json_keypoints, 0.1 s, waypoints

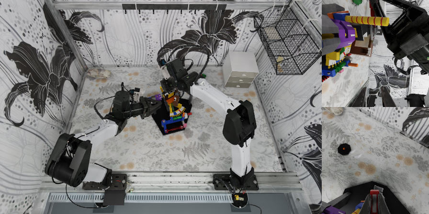R 453 21 192, 58 36 -73, 55 -83 3, 11. L 310 57 202, 37 -90 -23, 8 -22 97, 19. Camera -125 39 903, 52 1 -86, 0 -100 -1
{"right": {"points": [383.2, -22.7, 278.9, 444.5, 33.9, 191.2, 461.7, 7.9, 192.0]}, "left": {"points": [266.1, 164.8, 230.3, 312.1, 52.6, 221.5, 308.8, 61.1, 183.2]}}

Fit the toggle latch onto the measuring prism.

{"right": {"points": [381.6, -23.3, 277.9, 445.7, 27.3, 189.4, 456.5, 10.5, 189.9]}, "left": {"points": [265.3, 164.4, 232.0, 311.8, 52.4, 222.0, 308.6, 61.5, 183.7]}}
